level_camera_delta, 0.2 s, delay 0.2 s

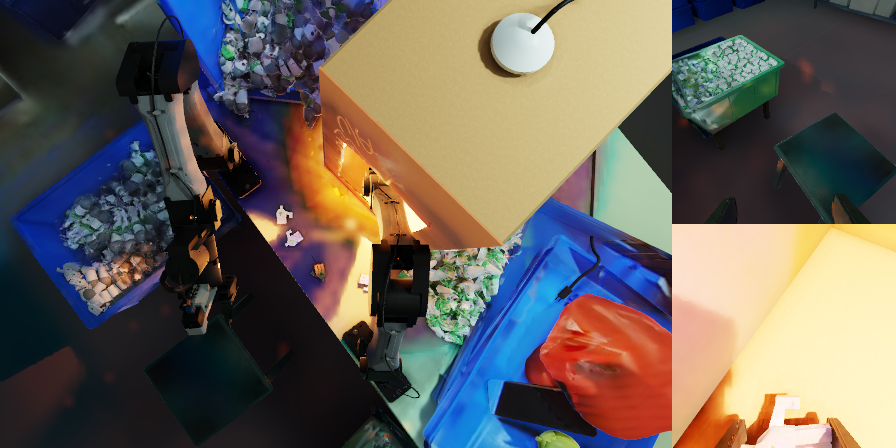R 144 946 313, 24 63 74, 96 -6 -27, 46. L -250 805 -141, 6 41 -91, -100 -1 -7, 54. Camera 974, 0 100 7, 100 0 0

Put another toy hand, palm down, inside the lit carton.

R502509502500500501495 L490496494503504498501
